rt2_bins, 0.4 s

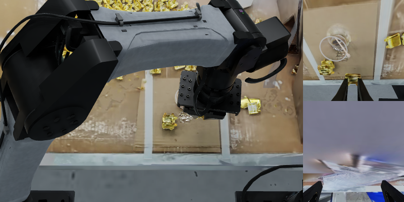R 105 -529 240, 83 -2 -56, -1 -100 4, 94. L 177 -85 56, -2 7 -100, -14 -99 -7, 17. Camera -114 0 721, 43 1 -90, 1 -100 -1

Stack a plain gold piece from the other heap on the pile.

0 128 128 128 128 128 128 0 123 162 128 127 128 133 247
